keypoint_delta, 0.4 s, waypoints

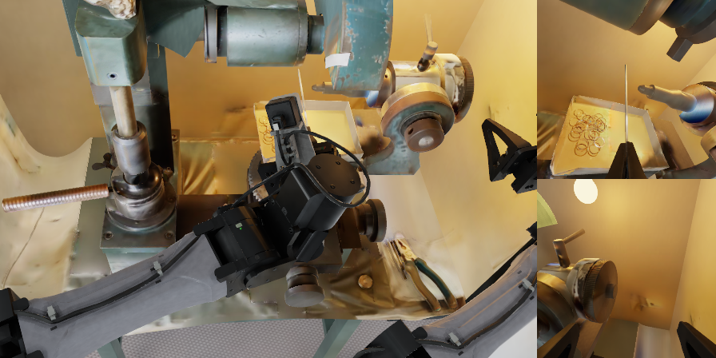R 388 427 451, -31 0 95, 95 2 31, 91. L 106 481 447, 12 13 98, 90 -42 -6, 2. Camera 907, 9 79 61, 99 -11 0

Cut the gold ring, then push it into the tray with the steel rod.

R500500500496500499504500502 L466520471479516500486510497
